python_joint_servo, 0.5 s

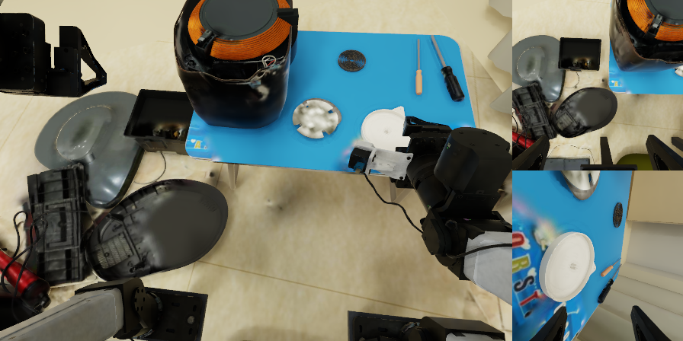R joints 2 76 18 29 0 -91, 348 -217 84, 87 3 -49, 49 2 87, 63. L joints 14 76 97 -84 7 11, 270 275 309, 47 0 -88, 1 -100 0, 95. Camera 62 3 560, 38 10 -92, 10 -99 -6
right.servo_j([0.036, 1.323, 0.311, 0.500, 0.007, -1.583])
right.gripper.move(0.063)
left.servo_j([0.243, 1.322, 1.689, -1.464, 0.115, 0.199])
left.gripper.move(0.095)

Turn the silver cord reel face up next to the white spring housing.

right.servo_j([0.400, 1.506, 0.242, 0.783, 0.300, -1.429])
right.gripper.move(0.040)
